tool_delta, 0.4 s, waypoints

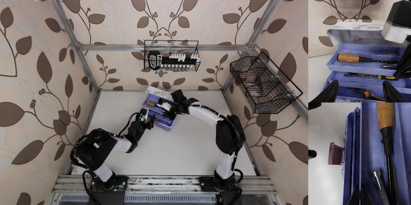R 66 750 514, -53 80 27, 45 0 89, 2. L -40 718 494, 38 12 92, 92 -1 -39, 68. Camera 885, -1 77 64, 100 1 0

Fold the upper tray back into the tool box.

R505496498500501498498 L515477531495503502439
